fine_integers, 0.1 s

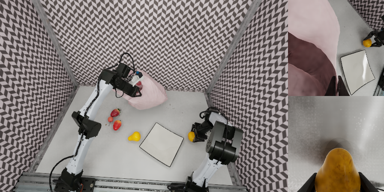R 302 -371 33, -1 27 -96, -100 1 2, 62. L 442 -8 259, 22 -65 -73, -69 -63 36, 3. Camera -116 -48 881, 66 2 -75, 5 -100 2
30218,-37063,3287,-20655,20987,2974,6199,44164,-784,25936,23300,-8446,6115,255

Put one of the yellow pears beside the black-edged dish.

30342,-37363,3496,-20764,20896,2806,7496,44152,-789,25933,23299,-8449,6116,0
